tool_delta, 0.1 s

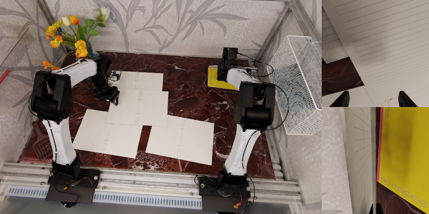R 336 747 700, 23 66 72, -5 74 -67, 2. L -227 804 527, 14 99 -8, 93 -16 -32, 61. Camera 860, 2 85 53, 100 -2 0

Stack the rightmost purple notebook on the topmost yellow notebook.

R498518509498499500498 L500500500500500500501
